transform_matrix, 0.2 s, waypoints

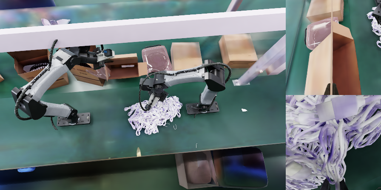R 67 -122 79, 0 -3 -100, 66 75 -2, 15. L 227 121 284, 20 -76 -62, -95 0 -30, 2. Camera -306 -7 1048, 39 -3 -92, -9 -100 -1
right matrix: -0.754 0.657 0.003 0.067 0.657 0.753 -0.028 -0.122 -0.021 -0.019 -1.000 0.079; gripper: 0.015
left matrix: -0.226 -0.953 0.200 0.227 -0.652 -0.005 -0.758 0.121 0.724 -0.302 -0.621 0.284; gripper: 0.002

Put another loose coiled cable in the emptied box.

right matrix: -0.743 0.669 0.003 0.072 0.669 0.743 -0.016 -0.123 -0.013 -0.010 -1.000 0.121; gripper: 0.000
left matrix: -0.226 -0.953 0.200 0.227 -0.652 -0.004 -0.758 0.121 0.724 -0.302 -0.620 0.285; gripper: 0.000
